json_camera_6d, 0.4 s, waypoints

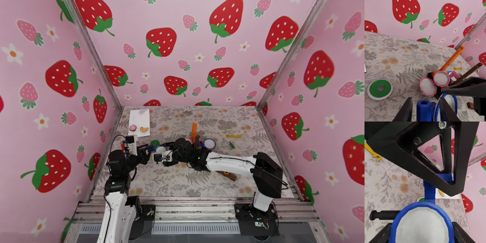R -108 160 772, -80 -1 60, 2 -100 0, 69. L -172 129 754, 52 -49 70, 81 2 -59, 35. Camera 886, -1 -63 -78
{"right": {"position": [-0.108, 0.160, 0.772], "rotation": [-0.602, -0.012, -0.798, 0.018, -1.000, 0.001], "gripper": 0.069}, "left": {"position": [-0.172, 0.129, 0.754], "rotation": [-0.275, -0.869, -0.411, 0.810, 0.021, -0.586], "gripper": 0.035}}

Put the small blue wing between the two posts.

{"right": {"position": [-0.107, 0.158, 0.771], "rotation": [-0.600, -0.012, -0.800, 0.019, -1.000, 0.000], "gripper": 0.028}, "left": {"position": [-0.179, 0.137, 0.745], "rotation": [-0.276, -0.869, -0.410, 0.810, 0.020, -0.586], "gripper": 0.035}}
